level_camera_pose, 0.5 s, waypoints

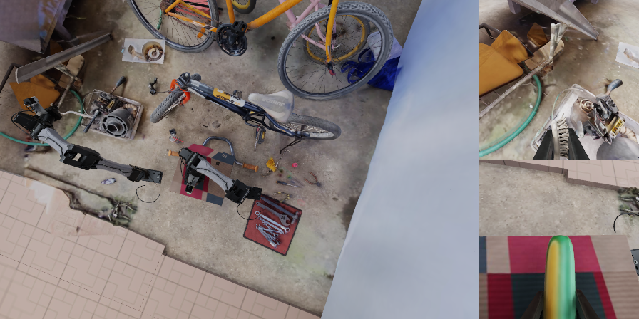R -252 1115 -45, -33 71 -62, -93 -14 33, 30. L -1029 1095 376, -23 56 80, 94 -9 33, 14. Camera 1445, 1 100 8, 100 -1 0
R437779239467571438407486533030 L243774344477556580594491533014

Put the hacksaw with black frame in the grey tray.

R435776237467569435406483530000 L239773346476551582595496530000
